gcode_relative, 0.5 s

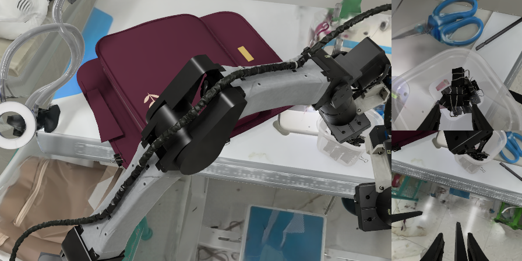R 171 -184 150, 53 15 -83, 27 -96 0, 30. L 367 -175 73, 28 -40 -87, -86 -52 -4, 39. Camera -211 28 821, 57 10 -82, 17 -99 0

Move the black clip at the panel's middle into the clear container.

T1 G91 G1 X5.2 Y8.3 Z-4.5 A0.0 B0.3 C0.7 S30.1
T2 G91 G1 X-13.0 Y66.1 Z55.5 A1.5 B-5.2 C5.7 S26.9
